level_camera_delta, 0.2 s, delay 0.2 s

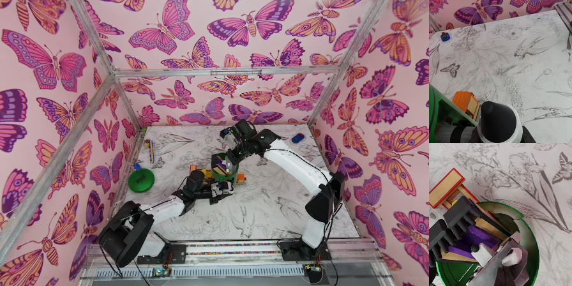R 63 666 451, -38 87 32, 72 6 69, 0. L 58 763 330, 92 35 19, 12 22 -97, 31. Camera 888, -1 78 62, 100 1 0

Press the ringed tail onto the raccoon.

R500502497 L500500499500500500469
